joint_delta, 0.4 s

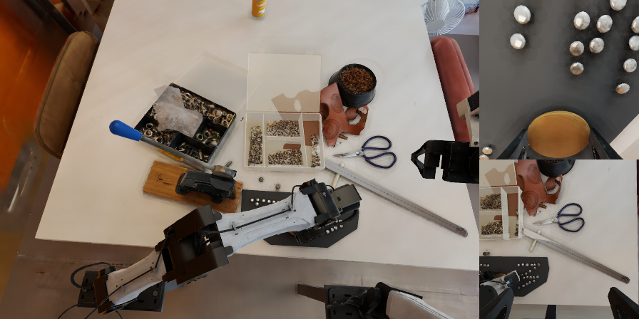R joints -13 77 96 -83 -7 -11, 281 -355 293, 46 2 -89, 0 -100 -2, 95. L joints -67 139 120 -68 0 -3, 190 -134 19, 2 -4 -100, -90 -43 0, 60. Camera 58 25 779, 38 1 -93, 5 -100 1

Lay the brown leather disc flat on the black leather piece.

R468515453539441372500 L499469472501501491512
